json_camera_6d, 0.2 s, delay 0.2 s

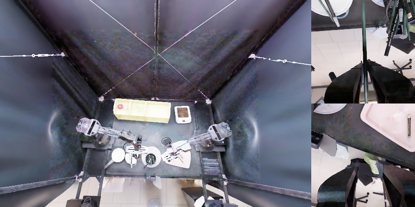R 113 426 971, -2 63 77, 92 -30 27, 22. L -134 407 937, -2 79 61, 100 3 0, 4. Camera 1248, 2 -44 -90
{"right": {"position": [0.113, 0.426, 0.971], "rotation": [-0.399, -0.714, 0.575, 0.917, -0.297, 0.267], "gripper": 0.022}, "left": {"position": [-0.134, 0.407, 0.937], "rotation": [0.022, -0.613, 0.790, 1.000, 0.031, -0.003], "gripper": 0.004}}

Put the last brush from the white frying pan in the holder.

{"right": {"position": [0.172, 0.456, 1.009], "rotation": [-0.470, -0.799, 0.375, 0.879, -0.387, 0.278], "gripper": 0.023}, "left": {"position": [-0.078, 0.415, 0.929], "rotation": [0.001, -0.421, 0.907, 1.000, 0.017, 0.007], "gripper": 0.000}}
